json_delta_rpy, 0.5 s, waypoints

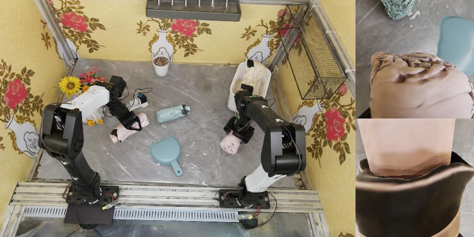R 250 -282 61, -4 1 -100, -60 -80 2, 64. L 282 159 93, -8 -47 -88, -74 -56 37, 67. Camera -191 -14 927, 52 -1 -85, 2 -100 3

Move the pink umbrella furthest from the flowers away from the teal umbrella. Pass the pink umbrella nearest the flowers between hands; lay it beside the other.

{"right": {"position": {"x": -35.4, "y": -74.9, "z": 4.9}, "rotation": {"roll": -0.6, "pitch": -1.6, "yaw": 18.8}, "grip": 0.26}, "left": {"position": {"x": 14.9, "y": -37.0, "z": 63.4}, "rotation": {"roll": -15.4, "pitch": 7.2, "yaw": 9.9}, "grip": 0.29}}
